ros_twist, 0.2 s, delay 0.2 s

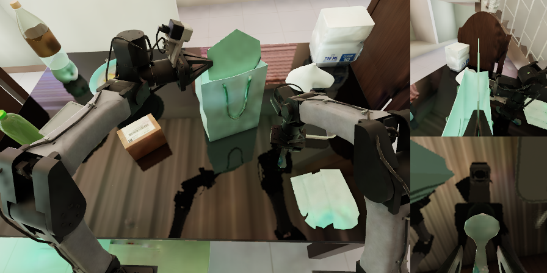R 404 -187 14, 11 -3 -99, -21 -98 1, 42. L 472 48 330, 37 -92 -13, -92 -38 7, 2. Camera 1 3 704, 55 10 -83, 3 -99 -10

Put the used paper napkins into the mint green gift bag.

right_twist: {linear: {x: -0.152, y: -0.016, z: 0.038}, angular: {x: -0.06, y: 0.03, z: 0.28}}
right_gripper: {position: 0.042}
left_twist: {linear: {x: -0.004, y: 0.000, z: -0.010}, angular: {x: 0.01, y: -0.03, z: 0.00}}
left_gripper: {position: 0.015}
